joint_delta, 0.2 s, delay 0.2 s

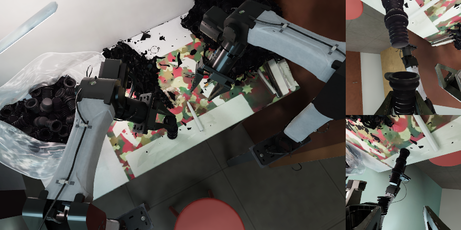R joints 19 99 84 -80 -45 57, 241 -99 180, -28 65 -71, -69 -65 -32, 58. L joints -32 101 87 -76 54 -79, 203 24 200, -43 -69 -58, 78 -61 16, 28. Camera 51 91 798, 26 -13 -96, -45 -89 0

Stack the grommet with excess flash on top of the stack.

R500500500500500500499 L510516409598606399496
